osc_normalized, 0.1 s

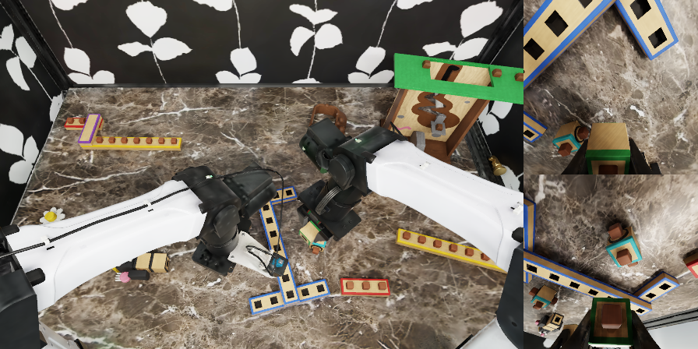R 255 -86 99, -10 25 -96, -76 -64 -9, 31. L 213 76 81, 3 0 -100, -91 41 -2, 31. Camera 1 5 712, 53 1 -85, 0 -100 -1

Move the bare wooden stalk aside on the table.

[0.015, -0.023, 0.013, -0.019, -0.027, 0.110, 1.00, 0.000, 0.000, 0.000, 0.000, 0.000, 0.000, 1.00]
